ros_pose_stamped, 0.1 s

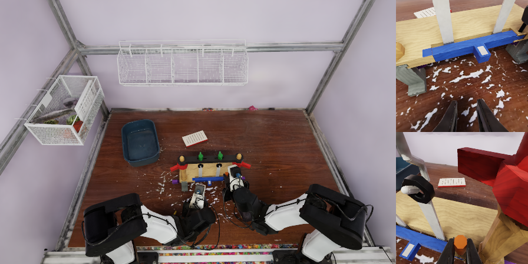R 288 -59 94, 92 29 -27, 30 -95 -1, 12. L 218 49 39, 83 -24 -51, -27 -96 0, 26. Camera -121 63 886, 63 -1 -78, -1 -100 0
right_pose: {position: {x: 0.2884, y: -0.0586, z: 0.0942}, orientation: {x: -0.787, y: -0.120, z: -0.598, w: 0.095}}
right_gripper: {position: 0.0120}
left_pose: {position: {x: 0.2177, y: 0.0493, z: 0.0386}, orientation: {x: 0.859, y: -0.120, z: 0.492, w: 0.070}}
left_gripper: {position: 0.0259}

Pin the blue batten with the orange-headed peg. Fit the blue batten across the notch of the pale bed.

right_gripper: {position: 0.0000}
left_pose: {position: {x: 0.2177, y: 0.0492, z: 0.0387}, orientation: {x: 0.859, y: -0.120, z: 0.492, w: 0.071}}
left_gripper: {position: 0.0269}
